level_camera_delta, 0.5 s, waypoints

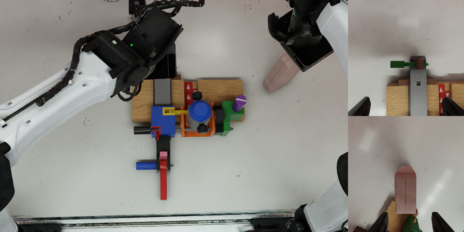R 269 661 347, 23 97 11, 53 -2 -85, 54. L -30 724 357, 8 87 49, 99 -10 2, 84. Camera 854, 4 95 31, 100 -4 0

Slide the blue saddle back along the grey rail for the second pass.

R500499506503501501499 L501507505502500500501
